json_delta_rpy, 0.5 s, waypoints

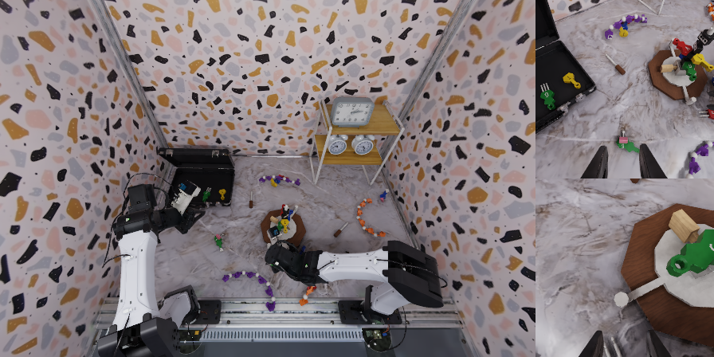R 192 18 67, 62 33 -71, 47 -88 1, 32. L 252 274 242, 58 -53 -62, -63 -77 7, 27. Camera -129 62 879, 64 -2 -77, 0 -100 2

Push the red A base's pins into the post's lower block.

{"right": {"rotation": {"roll": 0.1, "pitch": -0.1, "yaw": -0.1}}, "left": {"position": {"x": 4.9, "y": 12.6, "z": -3.4}, "rotation": {"roll": 4.0, "pitch": -1.6, "yaw": 2.0}}}
